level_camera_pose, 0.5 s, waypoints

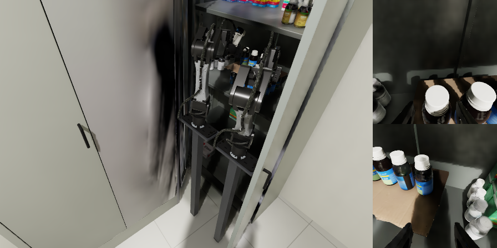R 411 491 941, 49 37 79, 85 -2 -52, 50. L 326 482 1200, 81 19 55, 56 0 -83, 51. Camera 696, 0 66 75, 100 0 0
R603623485549537579585498448050 L582621550581519555556500417051

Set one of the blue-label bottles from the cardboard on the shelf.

R608619506556520581582499443049 L586621553580520556558499418046
